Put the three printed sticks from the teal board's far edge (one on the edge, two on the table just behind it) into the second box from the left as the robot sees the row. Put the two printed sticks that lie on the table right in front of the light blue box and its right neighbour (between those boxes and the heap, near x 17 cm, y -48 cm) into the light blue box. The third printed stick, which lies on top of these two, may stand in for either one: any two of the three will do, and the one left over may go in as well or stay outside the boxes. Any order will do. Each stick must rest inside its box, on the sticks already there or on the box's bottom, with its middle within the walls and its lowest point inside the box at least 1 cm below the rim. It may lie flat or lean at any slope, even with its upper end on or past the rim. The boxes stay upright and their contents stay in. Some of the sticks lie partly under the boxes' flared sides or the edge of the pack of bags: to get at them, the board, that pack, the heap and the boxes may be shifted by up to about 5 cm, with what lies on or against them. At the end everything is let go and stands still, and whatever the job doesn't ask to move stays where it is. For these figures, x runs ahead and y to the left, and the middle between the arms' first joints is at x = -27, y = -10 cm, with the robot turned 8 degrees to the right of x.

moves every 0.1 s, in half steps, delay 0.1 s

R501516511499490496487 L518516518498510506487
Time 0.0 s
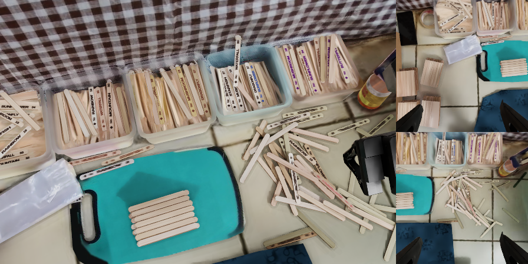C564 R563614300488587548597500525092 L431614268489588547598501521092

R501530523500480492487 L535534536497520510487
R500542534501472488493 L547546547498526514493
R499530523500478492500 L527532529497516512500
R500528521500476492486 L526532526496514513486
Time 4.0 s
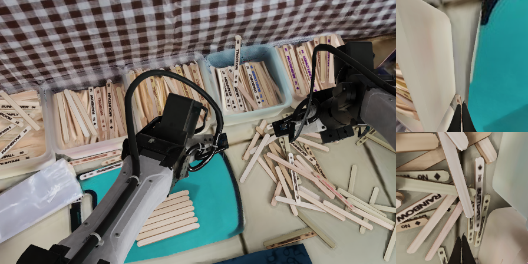C564 R566684345490595530472468591000 L488681329491588547518548414000

R491528502 L495524515501506502500
R491530495 L493534504
R492526498 L491536502
R492524500 L492536500
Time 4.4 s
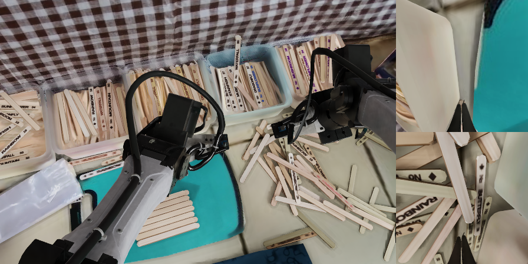C564 R566687346490595531471468590000 L488682331491587549515550415000

R492524498 L492534500
R492518498 L492536500
R492514498 L492534500
R492512500 L490536497
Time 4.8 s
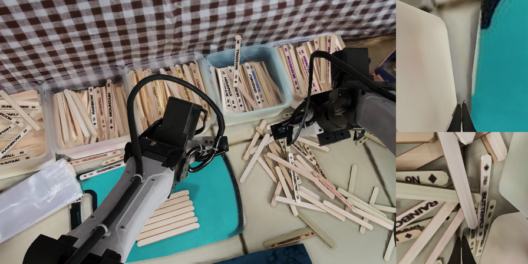C564 R566688345490595530471468590000 L488685331491587549515550415000

R492512500 L490530497
R492512500 L490524497
R492510498 L492520500
R494504498 L492518500
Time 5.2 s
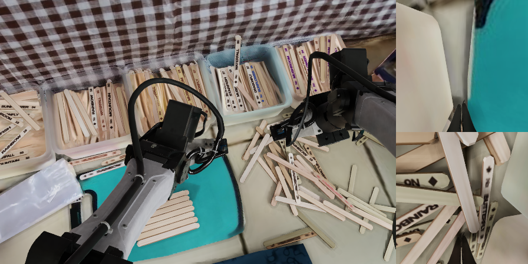C564 R565689345490595530471469590000 L488686331491587549515550414000

L492518500
L492518500
L492516500
L494510498
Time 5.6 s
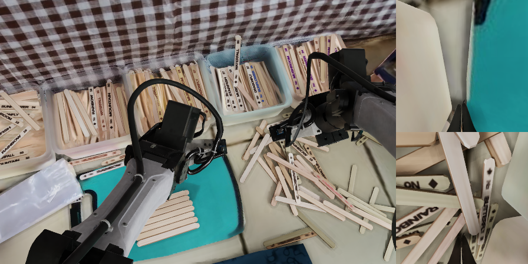C564 R565689345490595530470468590000 L487688331491587548515549414000

L498504499
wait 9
R499502496 L501502496
R500500492 L503500490
R501500484 L502500480
R502500473 L505500468
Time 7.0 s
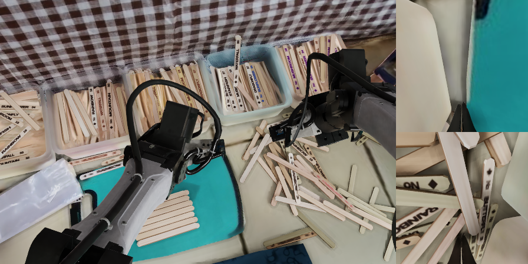C564 R565689345490595531470467590000 L487688331491587549515550415000

R504500459 L508500450
R507498450 L511500436
R509498448 L514498431
R513498450 L518498432
